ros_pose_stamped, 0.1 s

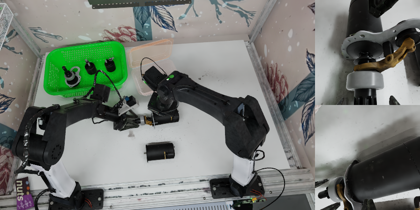R 303 -31 91, 7 18 -98, -41 -89 -19, 0. L 294 72 42, -10 -80 -59, -96 -9 28, 50. Camera -43 -7 847, 45 -3 -89, -8 -100 -1
right_pose: {position: {x: 0.3032, y: -0.0314, z: 0.0913}, orientation: {x: -0.973, y: 0.211, z: -0.013, w: 0.096}}
right_gripper: {position: 0.0000}
left_pose: {position: {x: 0.2941, y: 0.0722, z: 0.0423}, orientation: {x: 0.699, y: -0.553, z: 0.236, w: 0.387}}
left_gripper: {position: 0.0498}

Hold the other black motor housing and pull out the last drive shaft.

right_pose: {position: {x: 0.3063, y: -0.0312, z: 0.0703}, orientation: {x: -0.973, y: 0.214, z: -0.012, w: 0.083}}
left_pose: {position: {x: 0.2948, y: 0.0700, z: 0.0363}, orientation: {x: 0.700, y: -0.550, z: 0.234, w: 0.390}}
